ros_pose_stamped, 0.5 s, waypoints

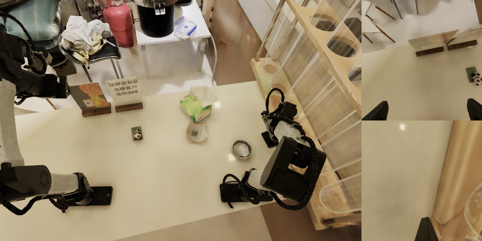R 206 -473 45, 18 -42 -89, 22 -87 45, 0. L 273 358 304, 47 1 -88, 0 -100 -1, 94. Camera -160 -30 841, 51 -3 -86, -3 -100 2
right_pose: {position: {x: 0.2061, y: -0.4734, z: 0.0447}, orientation: {x: 0.964, y: 0.131, z: 0.061, w: 0.224}}
right_gripper: {position: 0.0000}
left_pose: {position: {x: 0.2733, y: 0.3579, z: 0.3042}, orientation: {x: -0.970, y: 0.002, z: -0.242, w: 0.006}}
left_gripper: {position: 0.0940}

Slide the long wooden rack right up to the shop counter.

right_pose: {position: {x: 0.1635, y: -0.5247, z: 0.0414}, orientation: {x: 0.953, y: 0.112, z: 0.075, w: 0.272}}
left_pose: {position: {x: 0.2733, y: 0.3579, z: 0.3044}, orientation: {x: -0.970, y: 0.002, z: -0.242, w: 0.006}}
